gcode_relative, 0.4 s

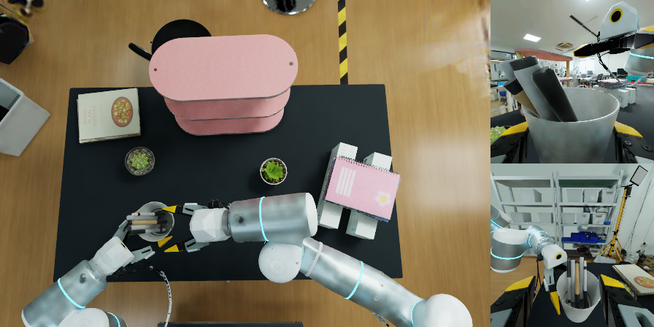R 632 146 284, -11 95 -30, 99 12 0, 98. L 653 200 168, 68 -70 -19, -72 -70 0, 109. Camera 645 -67 1207, 18 0 -98, 2 -100 0

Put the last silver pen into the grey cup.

T1 G91 G1 X2.5 Y-2.8 Z2.0 A0.1 B-0.1 C-0.4 S139.5
T2 G91 G1 X0.0 Y0.0 Z0.0 A0.0 B0.0 C0.0 S69.1
